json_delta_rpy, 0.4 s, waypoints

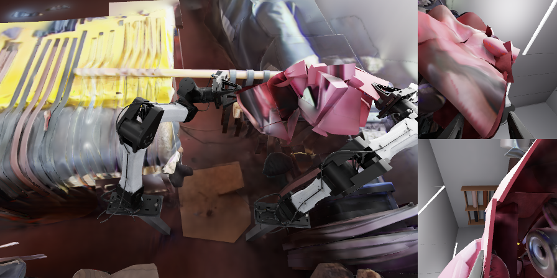R 341 -515 365, 89 45 -6, -6 -2 -100, 8. L 370 -87 272, -2 -98 19, 0 19 98, 51. Camera -194 -11 890, 50 3 -86, 7 -100 1

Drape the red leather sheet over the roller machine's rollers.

{"right": {"position": {"x": 1.0, "y": 0.2, "z": -2.2}, "rotation": {"roll": 0.6, "pitch": 0.3, "yaw": 0.3}, "grip": 0.00}, "left": {"position": {"x": -0.5, "y": 0.1, "z": -0.6}, "rotation": {"roll": 0.2, "pitch": 0.1, "yaw": -0.3}, "grip": 0.55}}
